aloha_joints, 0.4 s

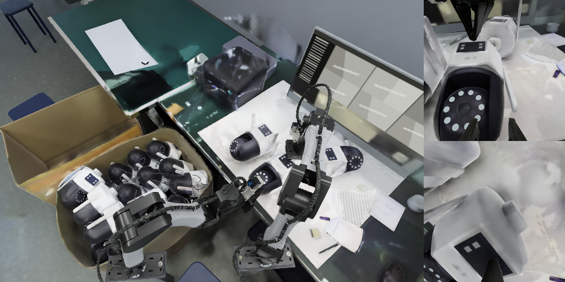R joints -28 104 93 -76 -9 -22, 319 -374 151, 12 11 -99, -11 -99 -13, 0. L joints -66 106 48 41 -2 2, 208 -232 137, 41 -87 -27, -91 -42 -4, 29. Camera -126 -44 981, 55 -3 -83, -7 -100 -1
[-1.155, 1.845, 0.845, 0.724, -0.026, 0.028, 0.31, -0.497, 1.816, 1.630, -1.329, -0.160, -0.376, 0.00]

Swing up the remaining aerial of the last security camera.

[-1.217, 1.950, 0.799, 0.974, -0.127, -0.004, 0.33, -0.491, 1.836, 1.587, -1.286, -0.170, -0.370, 0.00]
